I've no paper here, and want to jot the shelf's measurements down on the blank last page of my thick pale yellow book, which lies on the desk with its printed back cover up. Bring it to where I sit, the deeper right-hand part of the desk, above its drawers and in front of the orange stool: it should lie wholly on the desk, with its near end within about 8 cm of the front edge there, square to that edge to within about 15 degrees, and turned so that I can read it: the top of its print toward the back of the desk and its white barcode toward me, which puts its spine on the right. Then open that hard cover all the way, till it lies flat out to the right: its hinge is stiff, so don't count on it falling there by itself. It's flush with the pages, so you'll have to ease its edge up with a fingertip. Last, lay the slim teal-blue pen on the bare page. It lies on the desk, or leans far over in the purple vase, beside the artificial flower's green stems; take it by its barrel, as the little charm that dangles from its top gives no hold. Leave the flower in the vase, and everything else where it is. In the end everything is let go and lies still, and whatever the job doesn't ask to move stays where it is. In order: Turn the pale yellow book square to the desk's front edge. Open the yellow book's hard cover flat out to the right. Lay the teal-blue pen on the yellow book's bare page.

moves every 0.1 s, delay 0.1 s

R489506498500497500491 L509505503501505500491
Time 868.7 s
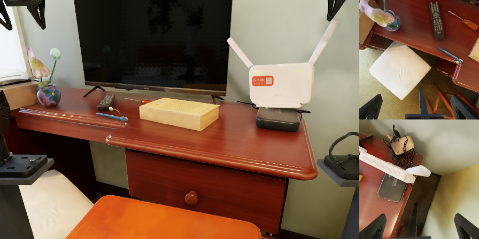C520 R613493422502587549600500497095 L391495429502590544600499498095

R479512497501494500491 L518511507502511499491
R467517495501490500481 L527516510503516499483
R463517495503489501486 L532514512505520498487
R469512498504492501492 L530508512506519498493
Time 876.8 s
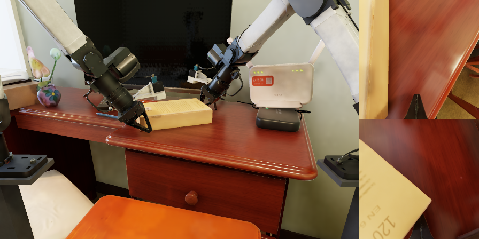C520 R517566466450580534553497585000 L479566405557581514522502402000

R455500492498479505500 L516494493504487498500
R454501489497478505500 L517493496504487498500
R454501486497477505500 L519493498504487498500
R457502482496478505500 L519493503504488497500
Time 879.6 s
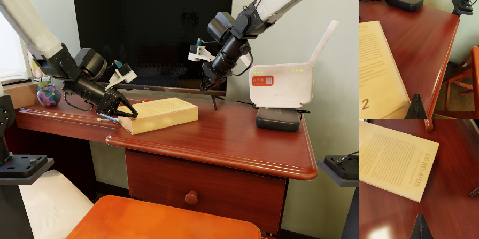C520 R519543437453579539564500577000 L467555413587550500506491401000

R532492474497510497500 L495488514507513486500
R540494467496511495500 L490492519505512485500
R532494473497509496500 L491495513503510489500
R533493475497509497500 L493495506503510490500
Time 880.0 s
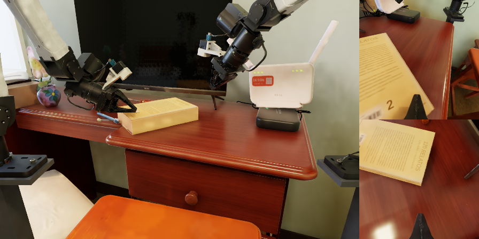C520 R525539430456580541569501573000 L466553419591540495497494400000

R535497476497509496500 L494495503502509491500
R539500474496509495500 L492496505501508491500
R535499476496508495500 L491498505500506492500
R526500483497507496500 L494497500500505494500
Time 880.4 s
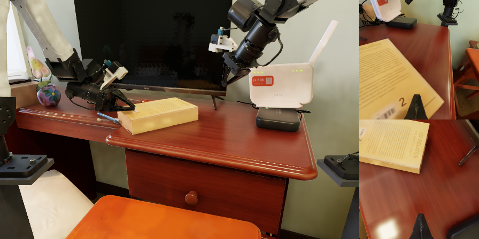C520 R533536423459581542572501569000 L464553423594533489489497401000

R523504485497506496500 L495498498500504495500
R522506486497505496500 L496498499499504495500
R522505486497505496500 L495498501499503496500
R520502487498505497500 L495499501499503496500
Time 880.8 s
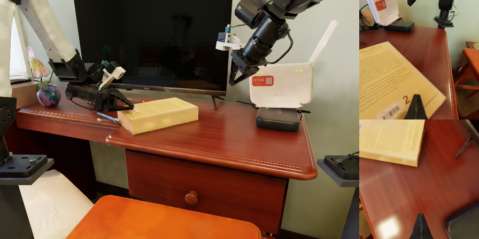C520 R537535420461582542574501567000 L463552424594530485485499401000

R519502489498505497500 L495498499499502497500
R519503489498505497500 L495499499498502497500
R518504489497504497500 L495499499498502497500
R518504489498504497500 L496499500498501497500
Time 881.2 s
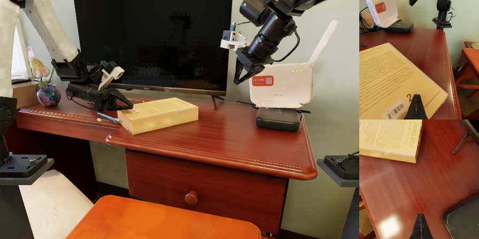C520 R540534417462582543576501565000 L462552425595528483482500402000

R516505491498504497500 L496499498498501497500
R514505493498504497500 L497499496498501498500
R512506495498504497500 L497499497498500498500
R511506496498504497500 L498498498
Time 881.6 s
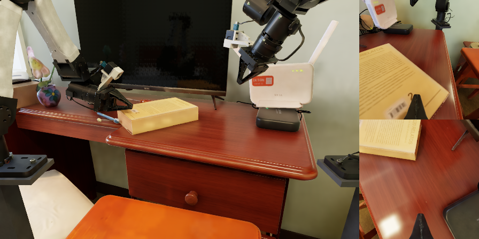C520 R542534416463582542576501565000 L462552425595527482481501402000

R510505496499503497500 L498498498497500498500
R510505497499503497500 L498499498
R509504497499503498500 L498500498
R506503498
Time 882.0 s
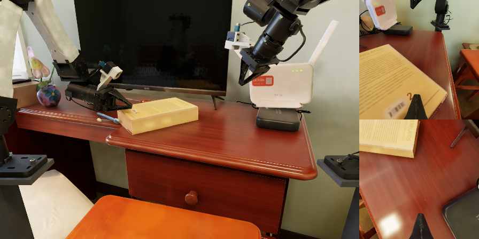C520 R543534415464583542577501564000 L462552425595525481481499402000

R504501499
hold
hold
hold
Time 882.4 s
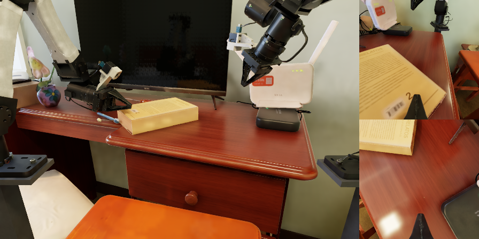C520 R544535415466584542578500562000 L461552425595525481481499402000

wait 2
L496502496501496504500
L491503492501493508500
L485505486501488514500
L482503487502485518500
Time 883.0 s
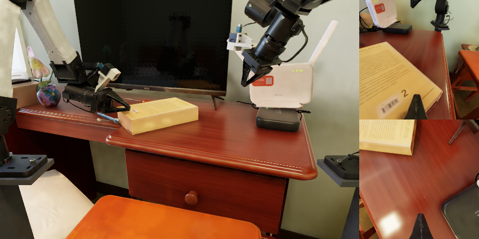C520 R544535415466584542578500562000 L460553422595527483483496401000

L482508492503483521500
L484515496503481523500
L489526502502481523500
L494532507502481523500
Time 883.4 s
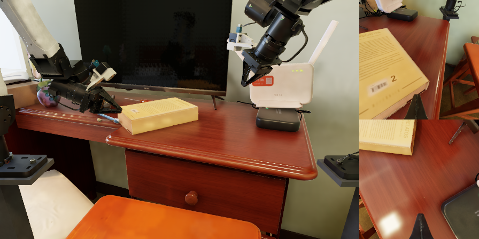C520 R544535415466584542578500562000 L454555416589545498500495400000

L505527514502484518500
L512520519503486514500
L518510523504489509500
L521507523504491506500
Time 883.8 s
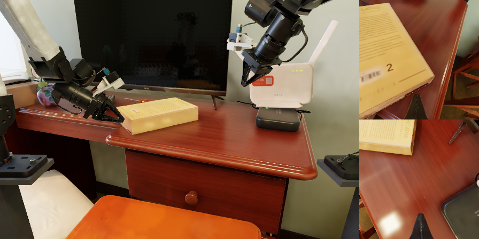C520 R544535415466584542578500562000 L458562417582557504509495400000

L523503525504492504500
L526497529507493502500
L511492526509494501500
L495489520510494500500
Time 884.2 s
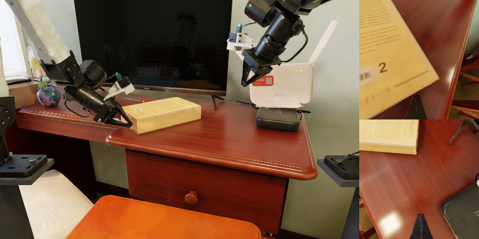C520 R544535415466584542578500562000 L463565418579561503511491401000

L482481522510495499500
L474474524509496500500
R491506505501499500500 L476469527508499500500
R483513509502498501500 L482466530506503500500
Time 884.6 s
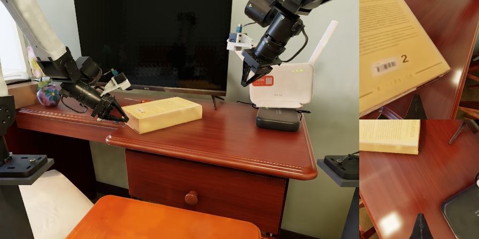C520 R544535415466584543578500562000 L456560425579560511517495402000

R479517511 L488471525504505500500
R472523513502498501500 L491481522502509500500
R467524516503498502500 L493494519499513500500
R467521518504499503500 L495501517498514500500
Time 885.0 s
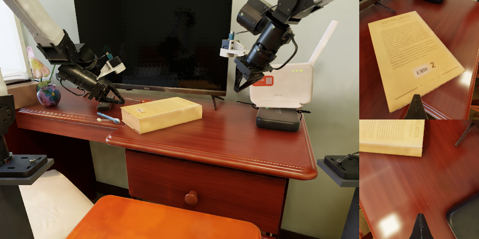C520 R539540417465584542577500564000 L454552436580559510512500401000

R466522520504499504500 L496501517499515500500
R464521521505499505500 L498500515499516499500
R465519520505499505500 L499499513499515499500
R463518521505499505500 L498501513499515499500
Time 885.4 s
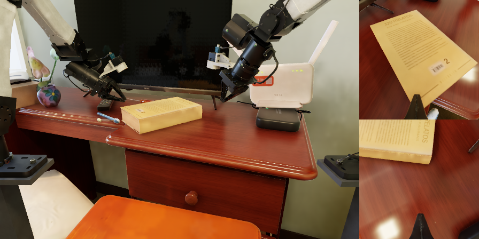C520 R529551422463583542575500567000 L453552447581558498497500400000

R461516524506499506500 L497501511499515499500
R464510524506500506500 L498501509498513499500
R465509526506500506500 L498507509498514499500
R466509527505500505500 L499513510497515499500
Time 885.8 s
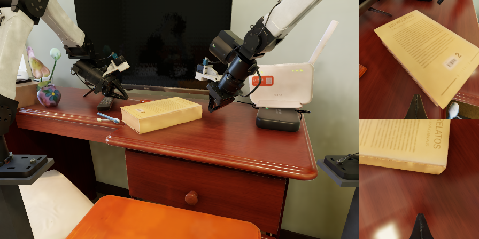C520 R521558426460581543574500568000 L452553454581558488484501401000

R468510529505500504500 L503524505497511499500
R472512528504500503500 L505533495496507500500
R477511526503500502500 L510526480496504500500
R479511527502500502500 L515517477497502500500
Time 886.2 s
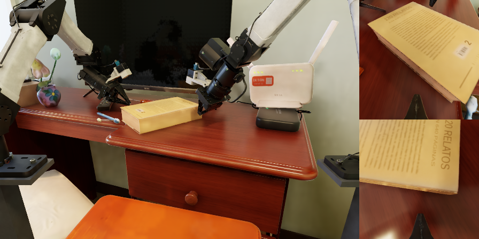C520 R514563433459579545574500568000 L453561457580557480476500403000

R485506526502497502500 L518510471
R493504526502495501500 L521501468501499500500
R502502521502492501500 L519490469503497500500
R505501517502490501500 L520485469503497499500
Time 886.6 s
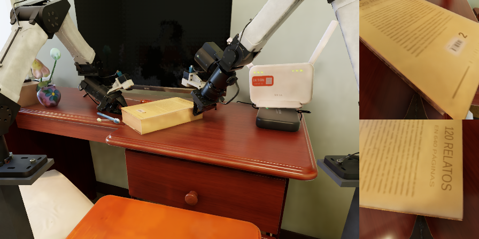C520 R512564439457579543572501570000 L455567447580557480477498403000

R505500516502489501500 L524488466501497499500
R505499515502488502500 L526492463
R503499512502487502500 L527492462499497499500
R502499510502486502500 L528492463499497499500
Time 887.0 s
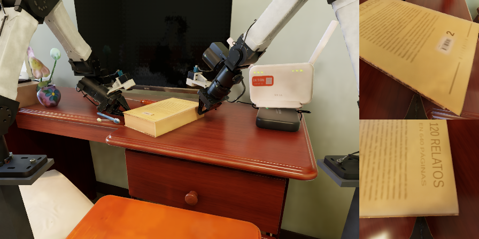C520 R517565442454580540566501575000 L460565437580557483480500402000

R500499509502486502500 L528493464499497499500
R498499507502486502500 L528493466500497499500
R495499505501487503500 L525494471500497499500
R493499504501488503500 L523494475500497499500
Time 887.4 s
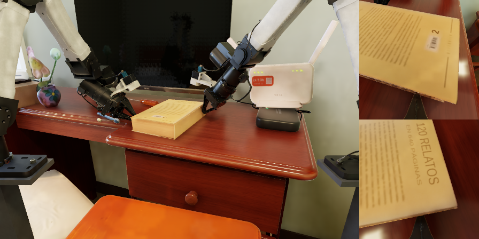C520 R520565445451579536559500580000 L466565426581557484482498402000

R491499503501489503500 L519495482
R490499503501490503500 L515495487501497500500
R500499498500492503500 L502493501
R509500494500494503500 L491493511
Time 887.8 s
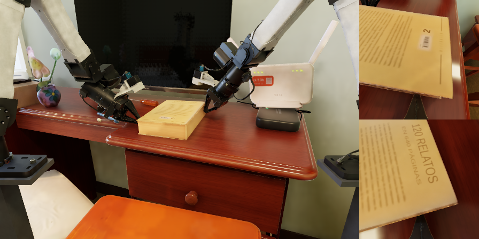C520 R521564446449579534555499584000 L469565422581557485484496401000

R517493484499496502500 L489489522502499497500
R523482477499498501500 L491486531502500495500
R514476484 L495490523501501495500
R512470483501502502500 L502494518500502493500
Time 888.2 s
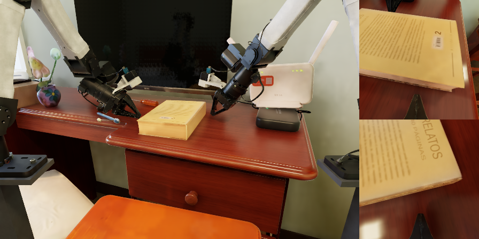C520 R528562440448579533553500585000 L467561432583554488486499401000

R515475479498506499500 L506495516498502491500
R523478471495509497500 L509494524498501488500
R519483478495509497500 L507494521499500490500
R519482476495510496500 L508492521499500489500
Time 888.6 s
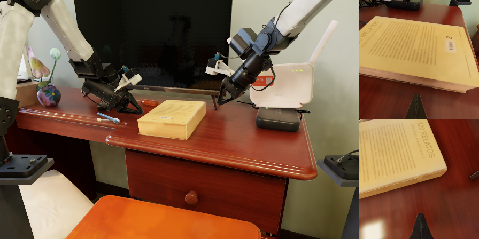C520 R533552434449578537558499581000 L468561438588546485485497401000

R520485475494511495500 L510492521499500488500
R522486472494511495500 L512492525500499488500
R520485475494510496500 L510493523500499489500
R515493483495508496500 L508493515500499492500
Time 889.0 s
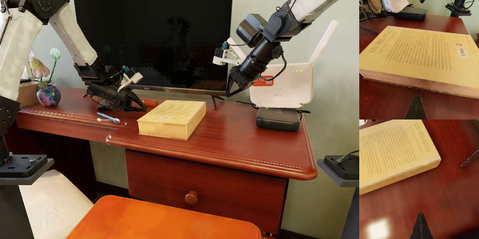C520 R537545429454579540564499577000 L471560443591538485485498401000

R513498485494507496500 L507492514500499493500
R512500486495506496500 L506493512500499494500
R511497486496506496500 L505495513500499494500
R510494488497505497500 L504496512500499495500
